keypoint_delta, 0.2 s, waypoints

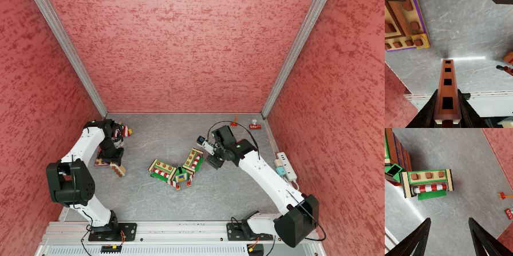R 103 699 407, -26 87 42, 53 -24 81, 69. L -367 767 394, 0 99 -14, 100 -1 -5, 31. Camera 893, 1 77 63, 100 -1 0

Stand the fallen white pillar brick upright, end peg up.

R500501500499500497504498504 L499502492485498494512498493
